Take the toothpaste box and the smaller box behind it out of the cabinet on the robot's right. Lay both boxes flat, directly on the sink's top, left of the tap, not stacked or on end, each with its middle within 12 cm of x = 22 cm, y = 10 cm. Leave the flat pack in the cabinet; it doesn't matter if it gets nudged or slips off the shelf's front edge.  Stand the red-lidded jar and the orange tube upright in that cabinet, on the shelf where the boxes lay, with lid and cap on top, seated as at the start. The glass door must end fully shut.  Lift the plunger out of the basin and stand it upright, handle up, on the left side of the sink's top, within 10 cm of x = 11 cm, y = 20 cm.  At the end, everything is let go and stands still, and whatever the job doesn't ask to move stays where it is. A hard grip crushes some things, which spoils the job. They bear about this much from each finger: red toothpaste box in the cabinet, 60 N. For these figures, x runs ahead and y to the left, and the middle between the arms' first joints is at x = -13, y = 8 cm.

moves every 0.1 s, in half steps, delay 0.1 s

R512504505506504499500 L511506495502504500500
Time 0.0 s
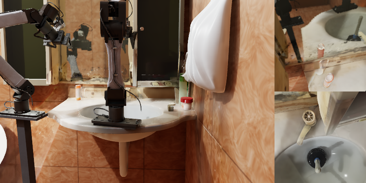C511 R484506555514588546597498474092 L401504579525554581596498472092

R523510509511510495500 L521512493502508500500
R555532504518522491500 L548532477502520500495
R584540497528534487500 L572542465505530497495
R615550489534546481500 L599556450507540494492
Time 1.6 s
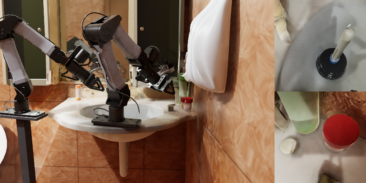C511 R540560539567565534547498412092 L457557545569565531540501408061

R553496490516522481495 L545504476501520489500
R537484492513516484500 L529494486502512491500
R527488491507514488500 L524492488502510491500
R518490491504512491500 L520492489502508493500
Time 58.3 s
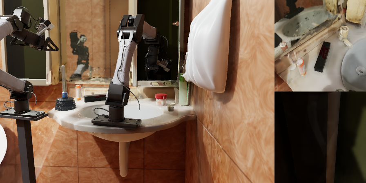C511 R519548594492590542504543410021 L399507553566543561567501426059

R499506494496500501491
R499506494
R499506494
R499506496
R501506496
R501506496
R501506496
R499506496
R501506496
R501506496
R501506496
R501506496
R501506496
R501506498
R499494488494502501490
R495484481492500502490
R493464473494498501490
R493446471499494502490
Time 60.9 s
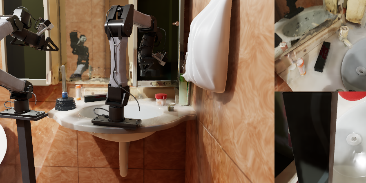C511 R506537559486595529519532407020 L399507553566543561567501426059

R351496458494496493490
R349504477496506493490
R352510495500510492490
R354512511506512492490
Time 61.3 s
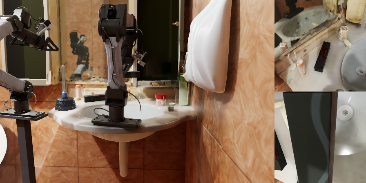C511 R475539550485597517534521408019 L399507553566543561567501426059

R354518525511506495490
R353524538516500498490
R367552559510486499490
R377578575506472499490
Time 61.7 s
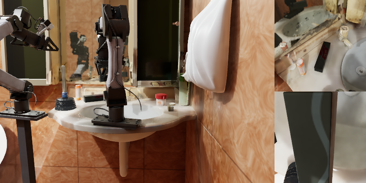C511 R453544548487598513544517412019 L399507553566543561567501426059

R401596598504468499490
R414598615509464502490
R429578611516472506490
R440566596519478510490
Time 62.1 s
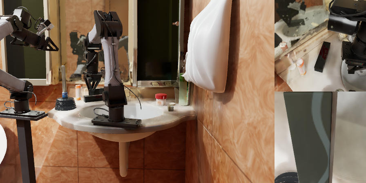C511 R440564557492600500558505419019 L399507553566543561567501426059

R455546567519488512490
R463534551519494512490
R471520539517498510490
R478520526513498509490
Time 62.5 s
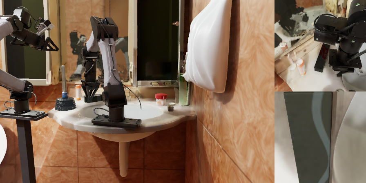C511 R436574564490599503563508423019 L399507553566543561567501426059

R482518519510498506490
R486516516508498506490
R486510516508500506490
R485506514508500506490
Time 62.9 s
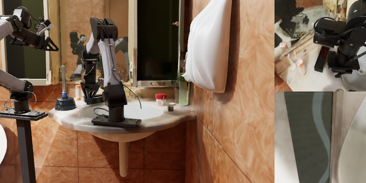C511 R436577564490599503564509423019 L399507553566543561567501426059

R487504514508500506504
R487504514508500506500
R485502514508500506490
R487502514508500506490
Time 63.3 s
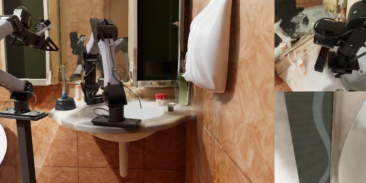C511 R436577564490599503564509423019 L399507553566543561567501426059

R487502514508500506504
R487502512505500505500
R488502511505500505500
R488502511505500505490
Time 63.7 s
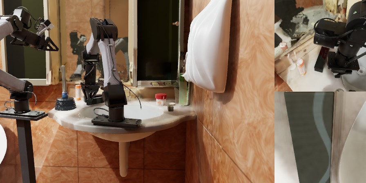C511 R436577564490599503564509423019 L399507553566543561567501426059

R488502511505500505490
R488502511505500505504
R488502511505500505500
R488502511505500505500
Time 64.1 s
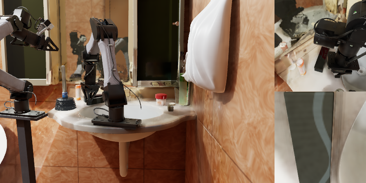C511 R436577564490599503564509423019 L399507553566543561567501426059

R488502511505500505500
R488500511505500505500
R488500511505500505500
R494502508505500505524
R499502502505500505524
R500500500503500503515
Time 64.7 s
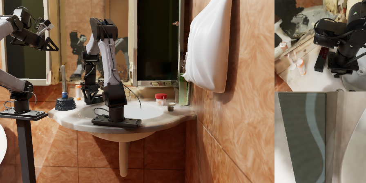C511 R435578565489599505564511424034 L399507553566543561567501426059

R501492498
R501474498
R504462491496500501500
R503430495500496502500
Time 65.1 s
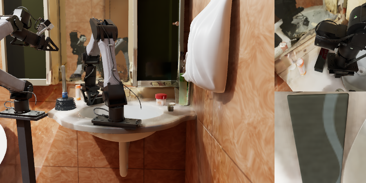C511 R435579565489599506563512424041 L399507553566543561567501426059

R499398502505492503500
R484390527524470506500
R474396544544448509500
R470420545557430506506
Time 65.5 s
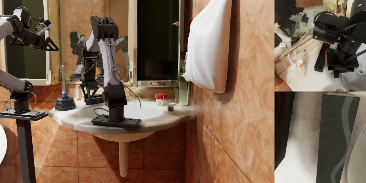C511 R434570567486598512571518432041 L399507553566543561567501426059

R466436554569420503506
R466446554576418497506
R465444563583418495500
R463436572591420491505
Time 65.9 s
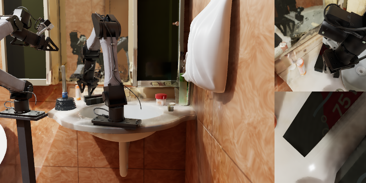C511 R430568571476592530590532471049 L399507553566543561567501426059

R460430576598424487500
R458424579601428482505
R458420577604432479500
R463418572598442479505
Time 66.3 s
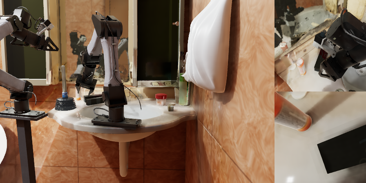C511 R426569575468582548595529513054 L399507553566543561567501426059

R469416564592450478500
R475418554577464484500
R480424544561476488500
R487432536544486495500
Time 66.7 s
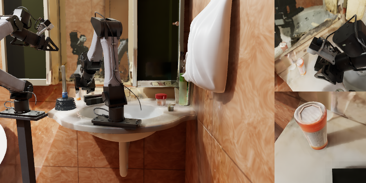C511 R422567579461568562589510544058 L399507553566543561567501426059

R490442532533492500500
R494448526525498502500
R497456521521500503500
R497458519517502504500
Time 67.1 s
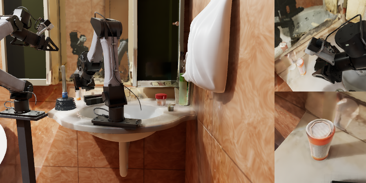C511 R421565581459562567586502550058 L399507553566543561567501426059

R497460519516502504500
R497458519516502504500
R497458519516502504500
R498462517514502505500
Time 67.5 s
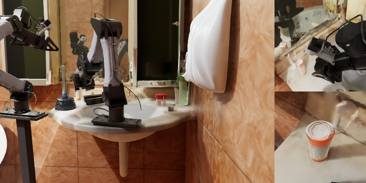C511 R421564581460561568586501550058 L399507553566543561567501426059

R497466513511502503500
R498470509507502504500
R498478507
R497486505
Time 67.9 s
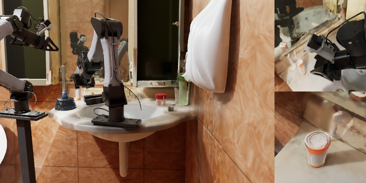C511 R421561583459558571587500550058 L399507553566543561567501426059

R497494505
R499496502
R499496502
R499496502
R499496502
hold
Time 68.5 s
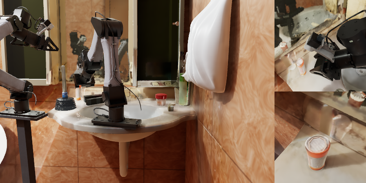C511 R421560583459557571587500550058 L399507553566543561567501426059

hold
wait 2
R494508510
R487514522502500500500
R475532539
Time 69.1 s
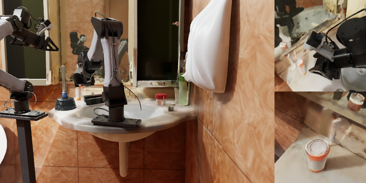C511 R420559584459556572587500550058 L399507553566543561567501426059

R467560550
R467578550495500497500
R470574545
R477552533
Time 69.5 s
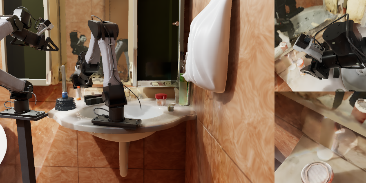C511 R416564592459556572587500550058 L399507553566543561567501426059

R483538523498500499500
R490532511
R493532506
R496538501
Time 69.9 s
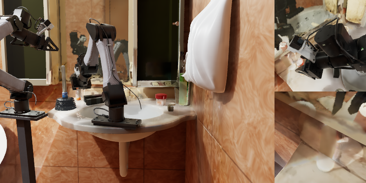C511 R414565596458555573587500549058 L399507553566543561567501426059

R498540499495500497500
R498538499495500497500
R497538497495500497500
R499538496495500497495
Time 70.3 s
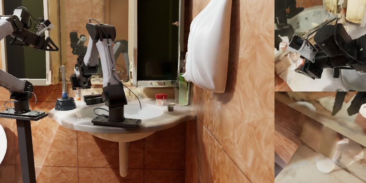C511 R413566596458555573587500550058 L399507553566543561567501426059

R499534496495500497495
R501520498498500499490
R502506500500500500490
R502502500500500500490
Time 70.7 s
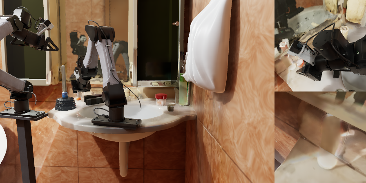C511 R413570596459556572587500550046 L399507553566543561567501426059

R501504498498500499490
R503506497498500499490
R503506497498500499490
R503506497498500499490
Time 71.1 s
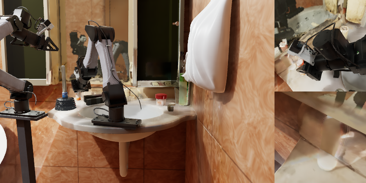C511 R413570596459556572587500550033 L399507553566543561567501426059

R503506497498500499490
R503506497498500499490
R501506498498500499495
R501506498498500499495
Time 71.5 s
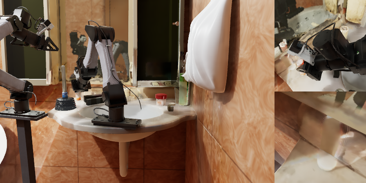C511 R413570596459556572587500550030 L399507553566543561567501426059

R501504498498500499495
R501506498498500499505
R501506498
R501506498
R501504498
R501504498
R501504498
R501504498
R501504498
R501506498
R501504498
R501504498
R501504498
R504498491495500497500
R507490486493500496500
R508456482493500496500
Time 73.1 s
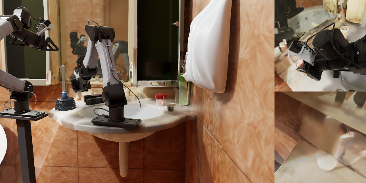C511 R413570596459556572587500550030 L399507553566543561567501426059

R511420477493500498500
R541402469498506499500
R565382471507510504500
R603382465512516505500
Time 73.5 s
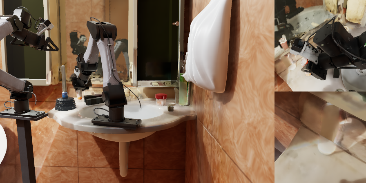C511 R416565591462564567587500550030 L399507553566543561567501426059

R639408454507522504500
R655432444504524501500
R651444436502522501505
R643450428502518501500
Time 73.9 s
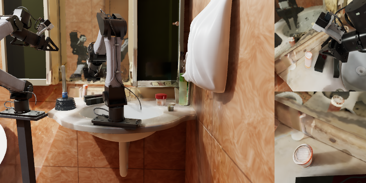C511 R438553584472563572593500537025 L399507553566543561567501426059

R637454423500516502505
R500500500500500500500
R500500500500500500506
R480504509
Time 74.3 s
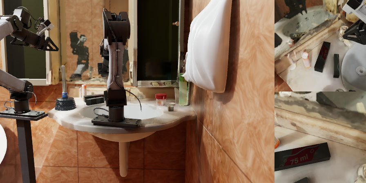C511 R455549577481565573596499526020 L399507553566543561567501426059

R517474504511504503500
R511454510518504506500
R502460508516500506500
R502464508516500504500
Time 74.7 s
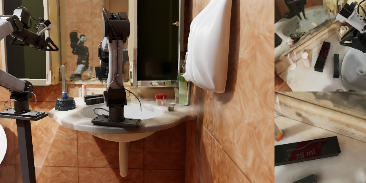C511 R455553577481569570596499527018 L399507553566543561567501426059

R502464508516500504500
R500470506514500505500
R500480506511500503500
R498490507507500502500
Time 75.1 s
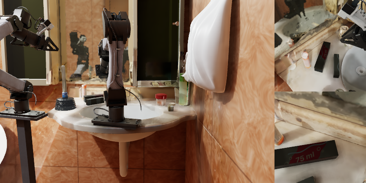C511 R455549577481566573596499526018 L399507553566543561567501426059

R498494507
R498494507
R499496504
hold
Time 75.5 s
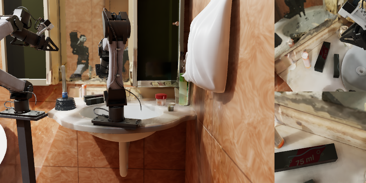C511 R455548578480563575596499526018 L399507553566543561567501426059

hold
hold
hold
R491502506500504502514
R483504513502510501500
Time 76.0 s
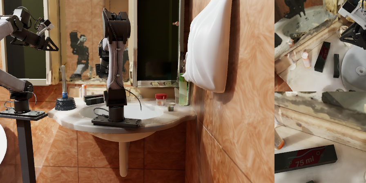C511 R455548578480563575597499526021 L399507553566543561567501426059

R444516523505516503509
R413530531505520503500
R384544532507524502515
R379536537514530505514
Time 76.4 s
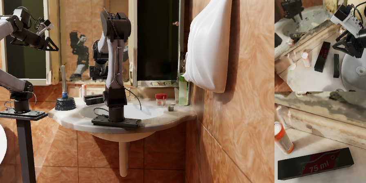C511 R442555578482564574597500524039 L399507553566543561567501426059

R398514539518528508514
R422502535520526507507
R456492528518522506506
R473492523513518503500
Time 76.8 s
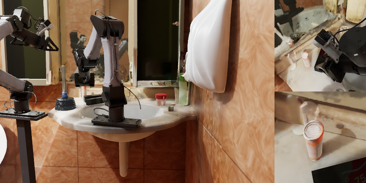C511 R427560581486560578598501517053 L399507553566543561567501426059

R482492517509512502500
R487494514506508500500
R490496511504506499500
R490498511503506497500
